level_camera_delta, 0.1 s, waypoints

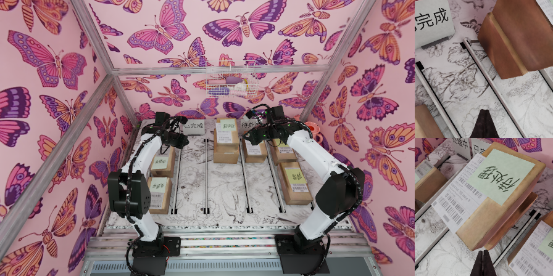R 172 651 521, -61 69 40, 70 23 67, 0. L -110 692 522, 53 75 40, 79 -27 -54, 0. Camera 887, -1 78 62, 100 1 0

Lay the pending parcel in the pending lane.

R530519529503499500500 L552494536504505499500
